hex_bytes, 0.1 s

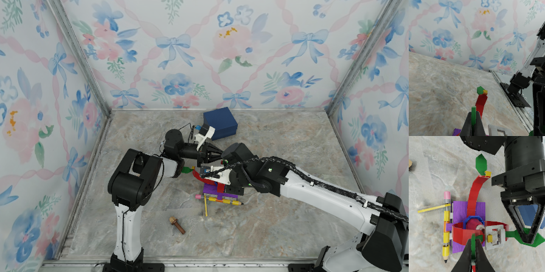R 58 700 377, -41 81 42, 15 -39 91, 3. L 69 701 468, 98 -3 -17, -17 -33 -93, 3. Camera 881, 0 78 62, 100 0 0

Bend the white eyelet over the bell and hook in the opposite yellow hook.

800800800800800800FFF800800800800800800FFF
